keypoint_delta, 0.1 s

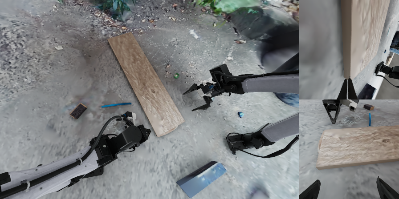R 248 570 207, -85 42 -32, -35 0 93, 88. L 40 590 58, 67 66 34, 58 -75 32, 0. Camera 632, 7 93 35, 100 -8 0

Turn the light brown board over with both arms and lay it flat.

R485511503510503492501506498 L491506494
